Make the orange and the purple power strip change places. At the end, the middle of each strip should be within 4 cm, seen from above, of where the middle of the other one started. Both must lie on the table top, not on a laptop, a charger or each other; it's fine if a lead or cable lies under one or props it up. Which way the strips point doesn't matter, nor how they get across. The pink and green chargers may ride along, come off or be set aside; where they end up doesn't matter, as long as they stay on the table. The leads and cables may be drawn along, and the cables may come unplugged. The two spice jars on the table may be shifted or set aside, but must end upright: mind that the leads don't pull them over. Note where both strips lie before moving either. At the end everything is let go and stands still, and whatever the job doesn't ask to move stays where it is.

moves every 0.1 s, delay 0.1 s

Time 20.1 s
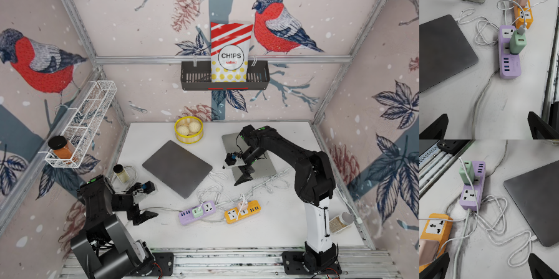C549 R522686359436569467454500589092 L448684329565571527538500407091

done
